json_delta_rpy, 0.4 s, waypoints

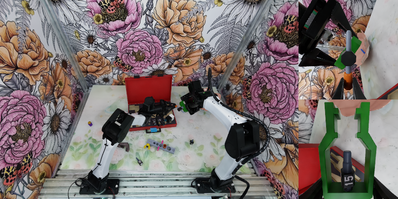R 423 -199 168, 49 8 -87, -74 -48 -46, 76. L 427 -117 157, 26 -97 -5, -13 1 -99, 13. Camera -137 54 881, 65 -1 -76, -1 -100 1

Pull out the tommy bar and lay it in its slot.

{"right": {"position": {"x": -4.8, "y": -3.6, "z": -4.3}, "rotation": {"roll": -0.7, "pitch": 1.5, "yaw": 0.0}, "grip": 0.38}, "left": {"position": {"x": 20.5, "y": 14.2, "z": 3.1}, "rotation": {"roll": 1.2, "pitch": -1.5, "yaw": 3.5}, "grip": 0.00}}
